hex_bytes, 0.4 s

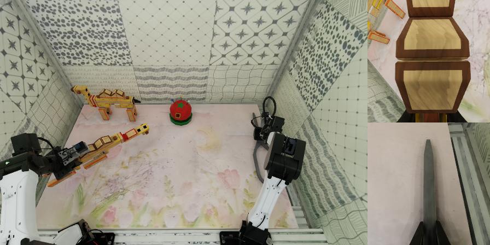R 414 854 629, 2 71 71, 100 1 -4, 16. L -417 661 353, 21 80 56, 56 37 -74, 31. Camera 869, 0 77 63, 100 0 0

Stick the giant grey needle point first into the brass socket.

8D77B06DE82E804860FFF7FE7FE7FF800800800FFF
